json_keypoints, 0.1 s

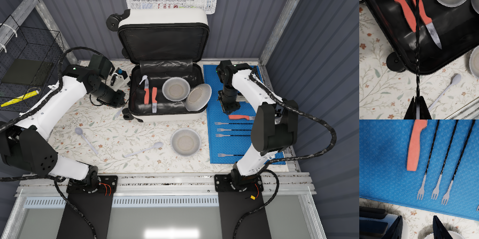R 296 -272 123, 6 -14 -99, -98 -18 -4, 39. L 288 180 180, 24 -30 -92, -44 -88 17, 6. Camera -179 -47 827, 52 -1 -86, -1 -100 1
{"right": {"points": [288.4, -254.8, 241.9, 324.6, -266.9, 124.4, 267.0, -277.4, 122.3]}, "left": {"points": [258.6, 215.4, 291.0, 282.0, 168.5, 182.3, 293.3, 191.0, 178.0]}}

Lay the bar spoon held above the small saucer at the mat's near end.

{"right": {"points": [269.4, -231.5, 273.3, 309.3, -229.0, 155.9, 249.0, -245.7, 151.8]}, "left": {"points": [229.5, 188.8, 288.6, 248.3, 140.9, 179.8, 259.2, 157.3, 176.3]}}
